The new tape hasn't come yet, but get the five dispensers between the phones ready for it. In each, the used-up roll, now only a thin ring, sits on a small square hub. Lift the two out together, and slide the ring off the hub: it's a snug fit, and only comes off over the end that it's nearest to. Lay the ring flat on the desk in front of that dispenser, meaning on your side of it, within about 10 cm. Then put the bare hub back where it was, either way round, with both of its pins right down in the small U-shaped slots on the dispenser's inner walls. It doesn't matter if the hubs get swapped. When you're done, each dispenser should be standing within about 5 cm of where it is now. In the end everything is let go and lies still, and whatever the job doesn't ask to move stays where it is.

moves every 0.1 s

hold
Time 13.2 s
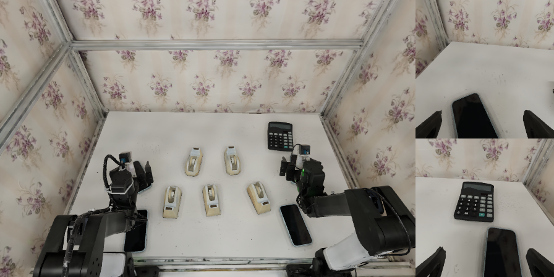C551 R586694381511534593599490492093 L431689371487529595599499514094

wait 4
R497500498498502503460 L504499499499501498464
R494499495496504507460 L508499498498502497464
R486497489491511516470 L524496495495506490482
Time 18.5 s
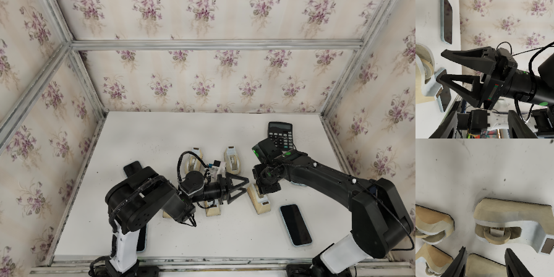C551 R546699355489596526526528408044 L533682346598503519502400502059

hold
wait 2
R502502500
R503504500499500499500
R503511499497500498500
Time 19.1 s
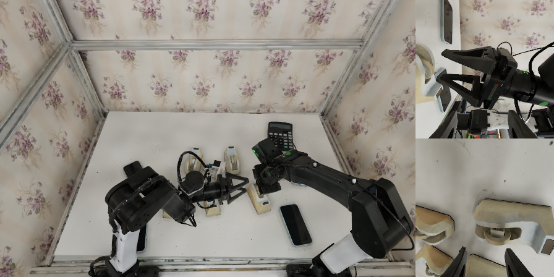C551 R546699355489596527526529408044 L533682346598503519502400502059

R503519497494500496500
R503522496493500496500
R503520496494500496500
R502514497496500497500
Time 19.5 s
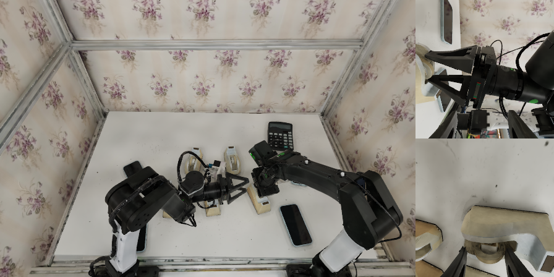C551 R547705354494598520527521406044 L533682346598503519502400502059

R502512497496500498500
R502509498497500499500
R501506498
R500503499
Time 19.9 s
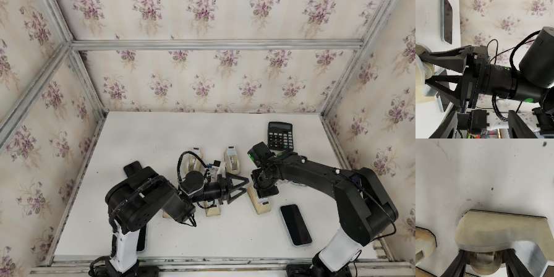C551 R548708354496598517527518405044 L533682346598503519502400502059

R500502499
R500502499
R500502499
R500502499
R500502499
R500502499
R500501499
R500501498
R500501498
R500501498
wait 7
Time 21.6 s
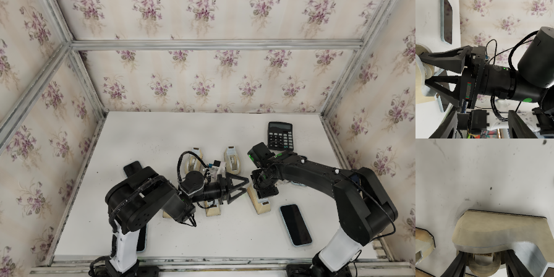C551 R548709353495598517527517405044 L533682346598503519502400502059

R501500500500500500486
R501500500500500500486
R500500500500500499492
R500499500500500499494
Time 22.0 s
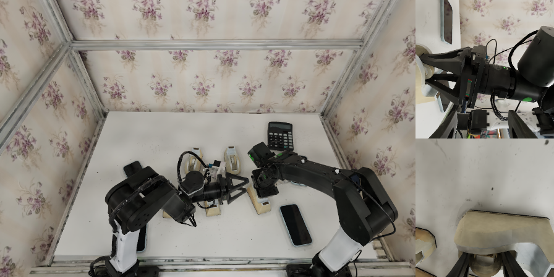C551 R548709354495598517527518405036 L533682345598503519502400502059

R500499500500500499494
R500499500500500500494
R500499500500500500504
L501500499
R499497501 L503499497
R499495501502500500500 L505499496
R499486502504500502500 L506499496
R499477504507500503500 L506498497
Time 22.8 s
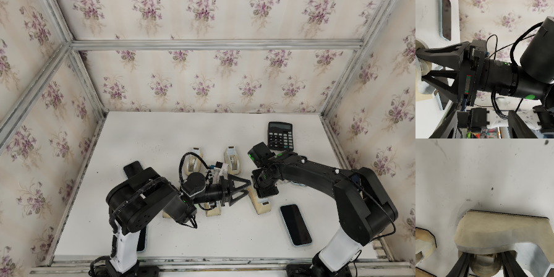C551 R548708354495598518527518405036 L535682343598503517502400502059

R500462504509500505500 L507498498
R500450503510501506500 L507498498
R507443497502503503500 L507498498
R512440491493504499500 L508499499
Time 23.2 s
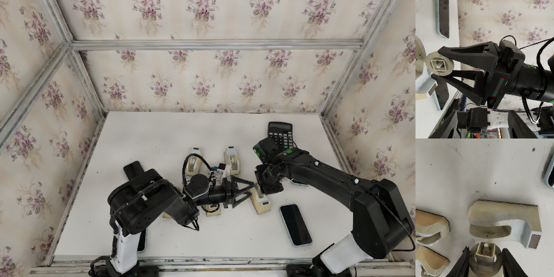C551 R548695353492597522526523406036 L538681341599502517502400502059

R515446485484506495500 L512499501
R518455474476506492500 L517499503
R515475470476505492500 L518501505
R512489469479504493500 L516507506499497502500
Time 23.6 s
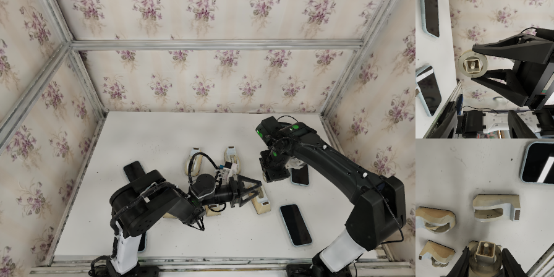C551 R551681352497600509523509403036 L543677341599499517499400499059

R509496474486504495500 L510514506497497503500
R504496484492503498500 L505516506497497504500
R501495492496502500500 L502515505497498504500
R499495497 L501512505498498503500
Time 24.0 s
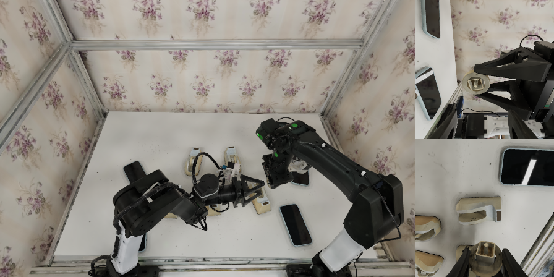C551 R553681347501600500521500402036 L545678341598500518500400500058

R498495499 L501511504498499502500
R498496499 L500511504498499502500
R499497499 L500511504498499502500
L500509503
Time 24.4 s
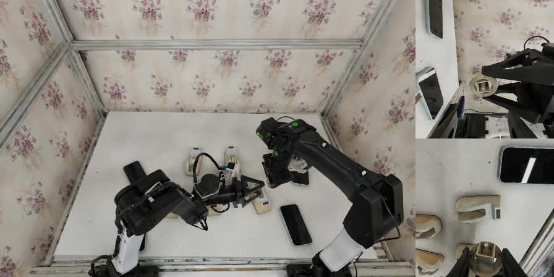C551 R553680347500600499521499402036 L545680342598502518502400501058

L500505503
L500502502
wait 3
L499498501
L498496503
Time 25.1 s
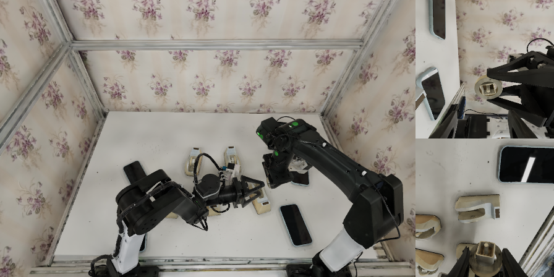C551 R552680347500600499520499402036 L545681342598503518503400502058

L497494503
L497492503
R497500499 L497492502
R494500497 L498491502
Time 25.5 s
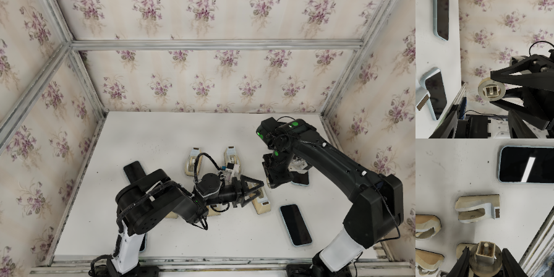C551 R552680347500600499520499402036 L545682343598505519504400503058

R490500495 L499489500
R486500493 L499489500
R484500492 L498489500
R485500492 L498490499
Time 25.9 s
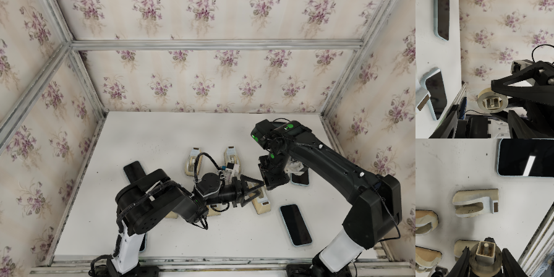C551 R549680345500600499521499402036 L545682343598505519504400503058

R488500493 L499489499
R490501494 L500491498
R493500496 L500495499
R494500497
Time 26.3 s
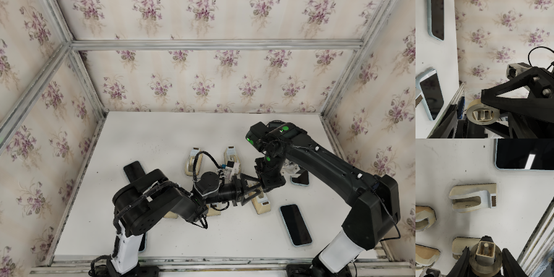C551 R546680343500600499520499402036 L545679343598503518503400502058

R496500499
R497501499
R498501499
R498501499
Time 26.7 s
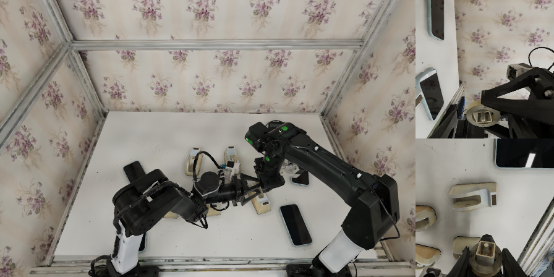C551 R545680343500600499519499402036 L545679343598503518503400502058

R498501499
R498501499
hold
hold
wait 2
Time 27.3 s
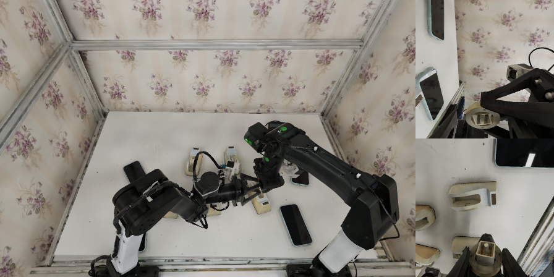C551 R545680342500600499520499402036 L545679343598503518503400502058

L500500500500499500468
L500500500500499500468
L500500500500500500484
L500501499500500500491
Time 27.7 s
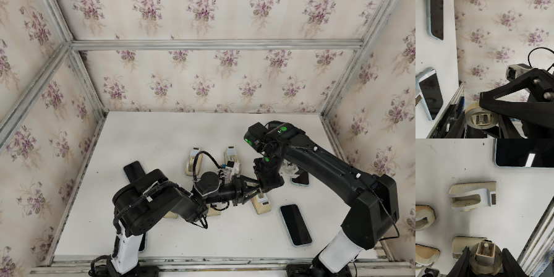C551 R545680342500600499520499402036 L545679343598503518502400502037

L500501499500500500491
L500501499500500500491
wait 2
R501500500500500500514
R501500500500500500508
R507501502496500499500
